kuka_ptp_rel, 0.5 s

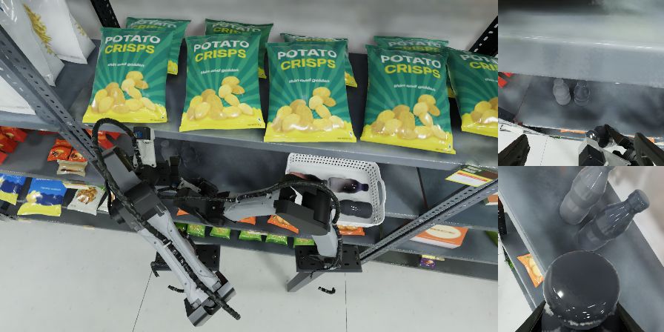R joints 77 112 69 -4 40 -2, 216 209 103, 75 35 -56, 64 -58 49, 56. L joints 41 40 66 -68 34 25, 191 271 322, 84 -2 -55, -1 -100 2, 93. Camera -182 32 928, 50 0 -86, 1 -100 0

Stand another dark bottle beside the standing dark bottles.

R: PTP_REL {A1 -2.61, A2 10.97, A3 9.13, A4 11.84, A5 -5.24, A6 3.51}
R: GRIP(38.1)
